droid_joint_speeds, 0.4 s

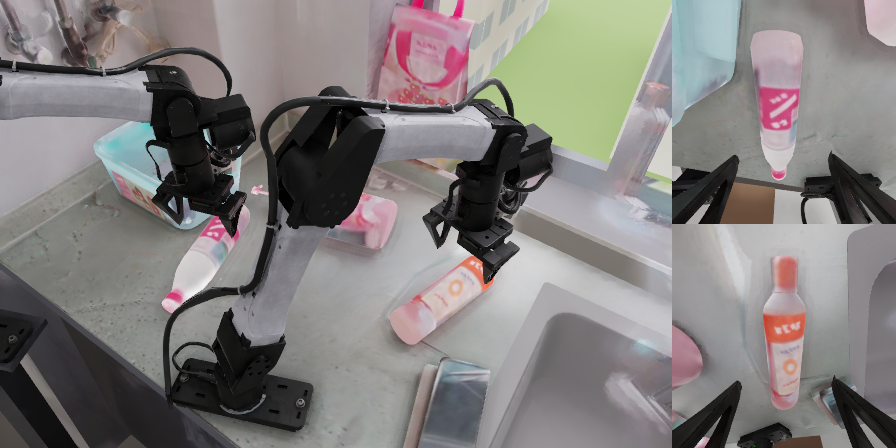R joints -48 114 96 -71 0 -12, 257 -514 77, 2 -1 -100, -59 -81 0, 92. L joints -54 117 101 -72 1 -48, 234 -92 80, 1 -2 -100, -9 -100 2, 92. Camera -395 -467 762, 69 17 -70, 23 -97 0

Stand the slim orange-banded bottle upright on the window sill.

[-0.01, 0.14, -0.32, 0.43, 0.00, 0.00, 0.00, -0.02, 0.09, -0.40, 0.47, -0.02, -0.02, 0.00]
